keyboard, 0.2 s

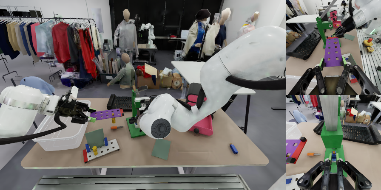R -15 498 588, -24 54 81, 96 1 28, 16. L -240 432 521, 83 49 27, 31 0 -95, 71. Camera 589, 1 50 86, 100 -2 0

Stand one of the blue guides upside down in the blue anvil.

R> x12 L> x40
